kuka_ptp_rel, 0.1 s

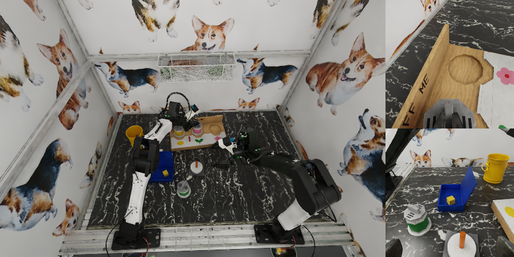R joints 22 94 51 8 -69 -34, 298 -36 173, -3 98 -21, 100 3 1, 90. L joints -18 140 120 -22 43 32, 563 24 111, 32 -80 -51, -93 -38 0, 8. Camera -119 58 878, 64 -1 -77, -3 -100 -1

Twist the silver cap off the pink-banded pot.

R: GRIP(90.4)
L: PTP_REL {A1 -0.11, A2 -0.37, A3 0.29, A4 -1.19, A5 -0.46, A6 0.15}
L: GRIP(0.0)
